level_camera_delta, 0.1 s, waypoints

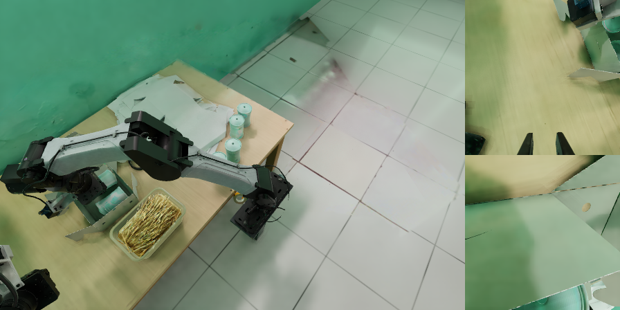R -391 661 333, -3 93 37, -69 -29 66, 44. L -414 598 81, -34 75 56, 83 -4 55, 22. Camera 711, 0 83 55, 100 0 0

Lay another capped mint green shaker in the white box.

R507503498501499496505 L500500500501501500501
